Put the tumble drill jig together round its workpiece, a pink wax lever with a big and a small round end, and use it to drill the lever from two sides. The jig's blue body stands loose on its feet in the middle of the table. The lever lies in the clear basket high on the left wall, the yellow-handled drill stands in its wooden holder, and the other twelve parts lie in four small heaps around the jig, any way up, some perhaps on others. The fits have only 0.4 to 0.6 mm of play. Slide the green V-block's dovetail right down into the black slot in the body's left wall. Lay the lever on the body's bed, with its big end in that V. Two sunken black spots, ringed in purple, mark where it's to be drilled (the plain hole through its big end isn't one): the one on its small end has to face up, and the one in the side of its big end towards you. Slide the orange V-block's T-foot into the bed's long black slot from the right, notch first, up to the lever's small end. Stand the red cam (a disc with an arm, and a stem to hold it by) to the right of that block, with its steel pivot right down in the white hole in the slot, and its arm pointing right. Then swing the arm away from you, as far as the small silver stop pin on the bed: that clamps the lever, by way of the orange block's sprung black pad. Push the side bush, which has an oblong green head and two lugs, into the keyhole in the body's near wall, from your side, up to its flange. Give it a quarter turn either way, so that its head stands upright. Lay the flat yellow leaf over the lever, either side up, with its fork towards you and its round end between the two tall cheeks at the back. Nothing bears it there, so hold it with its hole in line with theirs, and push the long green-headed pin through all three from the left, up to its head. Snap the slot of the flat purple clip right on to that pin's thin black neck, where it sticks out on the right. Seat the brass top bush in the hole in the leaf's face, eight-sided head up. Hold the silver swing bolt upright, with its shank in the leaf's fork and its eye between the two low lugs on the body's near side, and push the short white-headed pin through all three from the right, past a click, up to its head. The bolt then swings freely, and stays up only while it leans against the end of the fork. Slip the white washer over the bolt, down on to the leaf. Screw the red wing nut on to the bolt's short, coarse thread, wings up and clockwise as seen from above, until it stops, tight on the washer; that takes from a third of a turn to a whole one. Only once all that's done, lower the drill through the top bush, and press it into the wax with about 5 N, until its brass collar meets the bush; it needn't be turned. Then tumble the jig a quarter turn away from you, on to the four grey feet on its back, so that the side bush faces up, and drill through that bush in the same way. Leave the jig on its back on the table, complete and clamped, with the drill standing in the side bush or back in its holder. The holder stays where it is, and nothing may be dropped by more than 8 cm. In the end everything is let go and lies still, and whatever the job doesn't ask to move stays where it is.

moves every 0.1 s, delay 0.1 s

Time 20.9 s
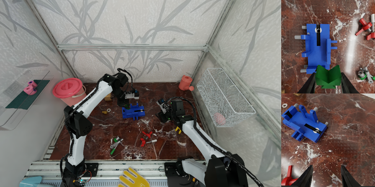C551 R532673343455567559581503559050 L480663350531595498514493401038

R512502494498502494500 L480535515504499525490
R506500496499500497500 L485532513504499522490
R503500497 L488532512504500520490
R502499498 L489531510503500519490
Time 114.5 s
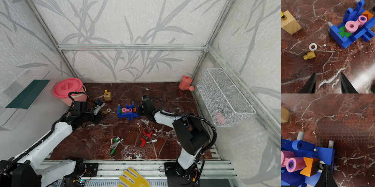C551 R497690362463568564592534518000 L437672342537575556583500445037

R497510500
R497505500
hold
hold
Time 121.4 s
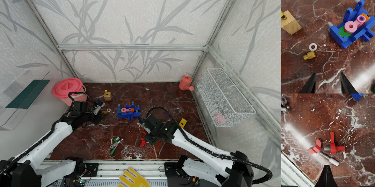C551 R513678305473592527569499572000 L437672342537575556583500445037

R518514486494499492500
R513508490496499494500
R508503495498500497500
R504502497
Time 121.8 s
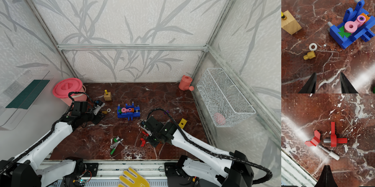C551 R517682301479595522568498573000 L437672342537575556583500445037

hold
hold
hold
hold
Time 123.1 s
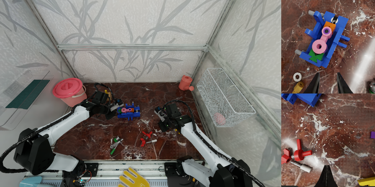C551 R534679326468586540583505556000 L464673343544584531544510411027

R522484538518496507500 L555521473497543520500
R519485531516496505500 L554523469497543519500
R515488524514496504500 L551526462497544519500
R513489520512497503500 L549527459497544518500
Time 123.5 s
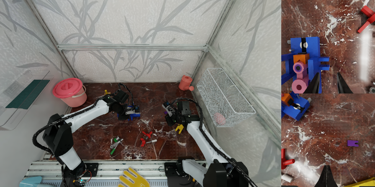C551 R544676337465577553584501554000 L485678336539591511499513401027

R506492514509497502500 L540528458497541517500
R500494510506496502500 L532526459497537516500
R497496507504496502500 L520523464497530514500
R497497506503497502500 L514519469497526512500
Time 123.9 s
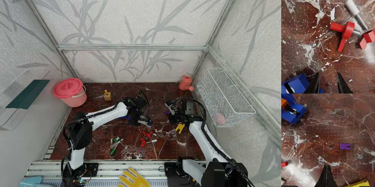C551 R547674340464574557583498555000 L501686324529596497457510410027

R498498506503498502500 L506516475497520511500
R498498506503498502500 L503514478497517509500
R498498505 L498511484497511508500
R499499504 L494508489497507507500
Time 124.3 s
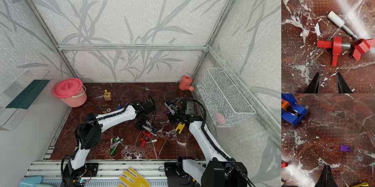C551 R547674341462572558583498556000 L506689317522597492440507421027

R499499502 L493506494498503506500
L492505495498502505500
L493505495498502505500
L493505495498502504500
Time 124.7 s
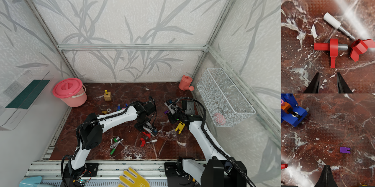C551 R546674341461571559582498557000 L506690316520598491437506423027

L494505495498501504500
L496504496498501503500
L497503497
hold
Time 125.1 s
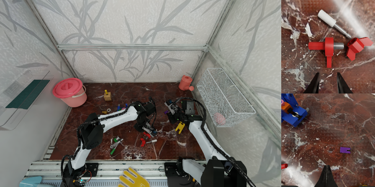C551 R546674341461571559582498557000 L504691315516598489436502423027

hold
hold
L501499501
L501499501
L501499501
L501499500
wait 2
L502507499
L504514498
L505519498500500501500
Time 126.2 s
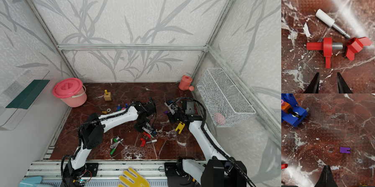C551 R546674341461571559582498557000 L504691315516598489436502423027

L503522498
L501522498
L499519498
L499517499
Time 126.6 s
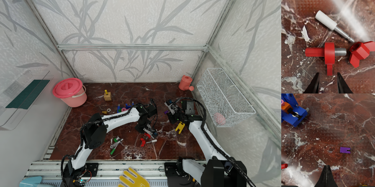C551 R546674341461571559582498557000 L506695315516598489435502424027

L500517498
L500518498
L499518498
L498515498
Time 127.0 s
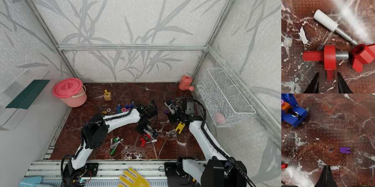C551 R546674341461571559582498557000 L506698314516598489434502425027

L498511499
L497509499
L497509499
L497508499
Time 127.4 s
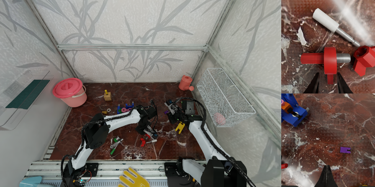C551 R546674341461571559582498557000 L506699314516598489434502425027

L499505499
L499502500
hold
hold
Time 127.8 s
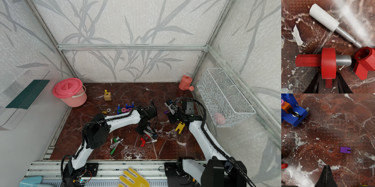C551 R546674341461571558582498557000 L506701314515598489435501424027

hold
hold
L500499500500500500473
L500499500500500500473
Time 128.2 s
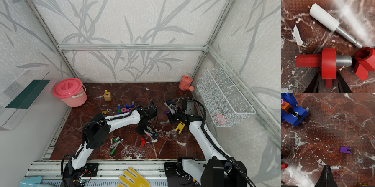C551 R546674341461571558582498557000 L506701314515598489435501424018

L500499500500500500490
L500500500500500500491
L500500500500500500491
L500500500500500500491
hold
L500499500
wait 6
R486500496494496504529 L500483502500501497491
R472499492489491509529 L501466504500501494491
R455495486481485515519 L502459514501503480491
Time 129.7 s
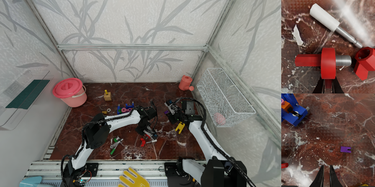C551 R546674341460572557582500558019 L506701314515598489435501424010

R442492481475480521500 L505452523502505465491
R437489474470480524500 L502448531507507452491
R437486467467480526500 L504447535512510446491
R444484465468484524500 L508448528517514447491
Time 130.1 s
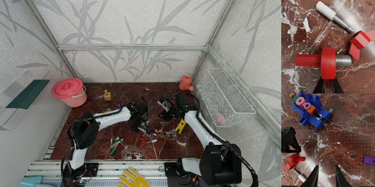C551 R530672338441573533568525569029 L500695318536592487438514423010

R451482466469486522500 L510447522521516449491
R461482471473490518500 L510448516522516455491
R467483475476492516500 L507448512523514461491
R474485479480494513500 L507451510521512467491
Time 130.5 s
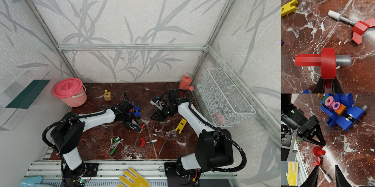C551 R517667330425566506552552567029 L497690323567573492444544430010

R478486483482495511500 L505454507519511472491
R484489488486496509500 L507461506515509479491
R489492492490498507500 L507467505512507485491
R492495493492499505500 L507472504510505488491
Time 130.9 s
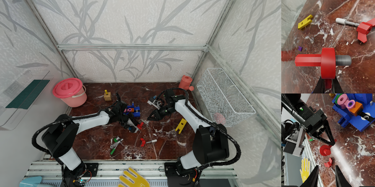C551 R512664327421561496545563563029 L497685325580560494450561439010

R493496494494499504500 L505475502508504490491
R494497495495499504500 L504476502507503491491
R494497496495499504500 L504476502507503492491
R495498497496499503500 L504479503506502493491
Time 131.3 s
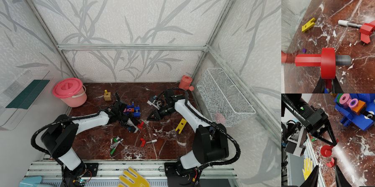C551 R511663326420559494544566561029 L498682325582557495451565442010

R496498498497499502500 L502488502504502496491
R498498499 L501496501
hold
hold
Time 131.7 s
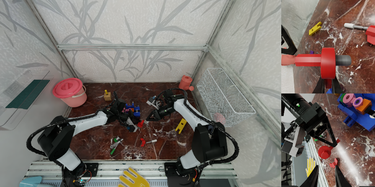C551 R510662325418557491542569559029 L499678326585552495454571446010

L500502501
hold
hold
L500502500
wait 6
R494503498500501500500
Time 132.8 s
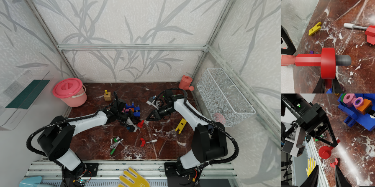C551 R510662325418557491542569559029 L499678326585553495453570446010

R488506495500502499500
R489506495
R490507494
R493506497501503499500
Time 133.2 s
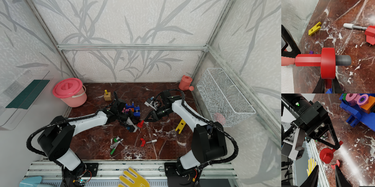C551 R506664324418557490541570558029 L498678326585553495453570446010

R495505497501503499500
R495506497
R495506498
R495506497
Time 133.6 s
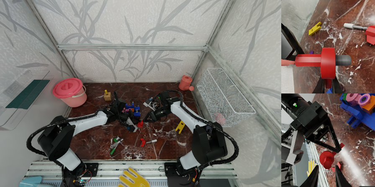C551 R504665324418556491542571557029 L499678326585553495453570446010

R494506497
R495506498
R495506498
R497505498
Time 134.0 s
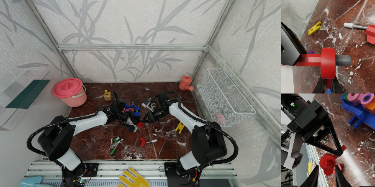C551 R501667323418556490542571557029 L499678326585553495453570446010

R499504498
R501502499
R502502498
R502502498
